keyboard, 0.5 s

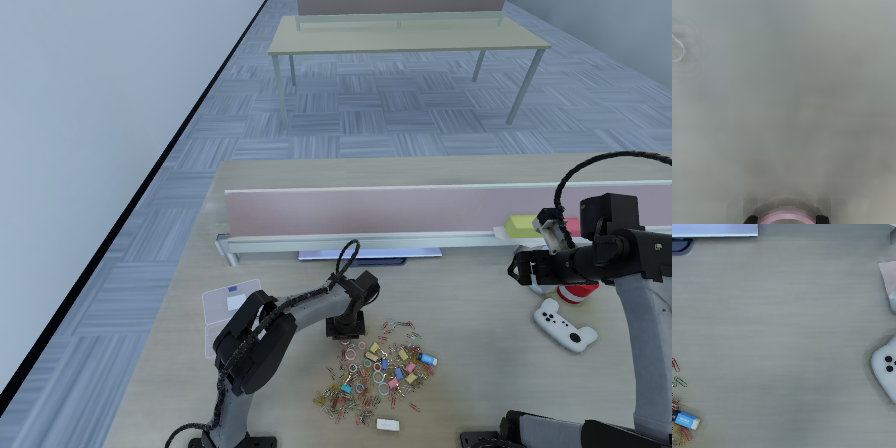R 409 531 349, -1 88 48, 100 0 2, 93. L 12 825 333, 0 100 0, 100 0 5, 27. Camera 839, -1 73 68, 100 2 0

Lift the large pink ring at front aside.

L> x6
